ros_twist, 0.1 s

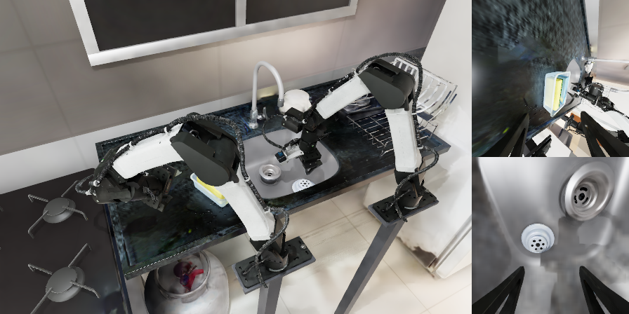R 320 -82 -43, 10 -4 -99, 99 -11 10, 80. L 286 404 110, 43 -64 -64, 34 -54 77, 75. Camera -346 503 794, 66 -31 -69, -42 -91 0

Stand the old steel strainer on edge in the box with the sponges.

right_twist: {linear: {x: -0.010, y: -0.010, z: -0.049}, angular: {x: -0.06, y: 0.07, z: 0.03}}
right_gripper: {position: 0.080}
left_twist: {linear: {x: 0.000, y: 0.000, z: 0.000}, angular: {x: 0.00, y: 0.00, z: 0.00}}
left_gripper: {position: 0.076}
